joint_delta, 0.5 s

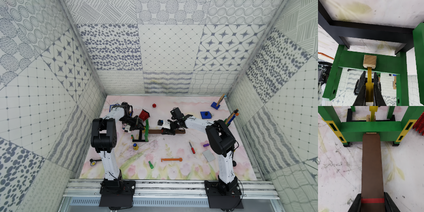R joints 32 122 81 -23 -35 -49, 351 39 46, -1 69 -73, 100 1 0, 30. L joints 0 115 82 -61 44 -93, 355 184 84, -8 -71 -70, 99 1 -13, 11. Camera -95 65 906, 62 1 -78, 1 -100 0

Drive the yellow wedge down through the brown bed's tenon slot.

R500500500500500500470 L501444410611504503489
